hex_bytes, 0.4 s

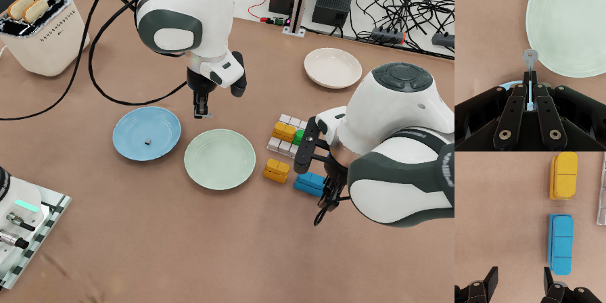R 229 611 285, 0 100 0, 40 0 92, 58. L -76 606 518, -16 99 -1, 9 1 -100, 5. Camera 719, 0 84 55, 100 0 0

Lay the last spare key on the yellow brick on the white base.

80080080080080080057FA3782176E8407E7964FF1
